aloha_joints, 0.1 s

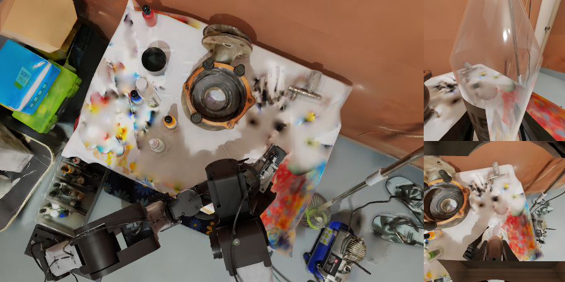R joints 35 94 83 -53 26 44, 360 -103 200, 57 -15 -81, -26 -97 0, 24. L joints -46 131 45 82 -2 0, 362 -104 73, 72 -69 -6, -69 -72 -1, 55. Camera 314 -15 972, 9 3 -100, 35 -94 1
[-0.800, 2.282, 0.792, 1.424, -0.034, -0.001, 0.60, 0.603, 1.639, 1.440, -0.933, 0.462, 0.761, 0.26]

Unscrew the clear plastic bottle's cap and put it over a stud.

[-0.799, 2.282, 0.793, 1.424, -0.031, 0.000, 0.54, 0.548, 1.556, 1.359, -0.838, 0.313, 0.456, 0.21]
